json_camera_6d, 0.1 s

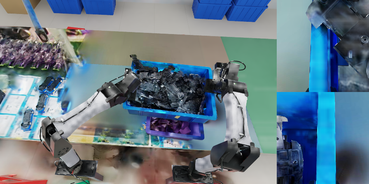R 380 -33 828, 10 -8 99, 99 12 -9, 19. L -52 -8 820, 10 -14 99, 99 13 -8, 19. Camera 934, 2 -54 -84
{"right": {"position": [0.380, -0.033, 0.828], "rotation": [0.116, -0.989, -0.087, 0.989, 0.123, -0.087], "gripper": 0.019}, "left": {"position": [-0.052, -0.008, 0.820], "rotation": [0.116, -0.982, -0.146, 0.989, 0.129, -0.079], "gripper": 0.019}}

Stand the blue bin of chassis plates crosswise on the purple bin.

{"right": {"position": [0.388, -0.051, 0.844], "rotation": [0.098, -0.987, -0.128, 0.994, 0.090, 0.065], "gripper": 0.000}, "left": {"position": [-0.049, -0.032, 0.810], "rotation": [0.109, -0.961, -0.253, 0.992, 0.089, 0.090], "gripper": 0.000}}
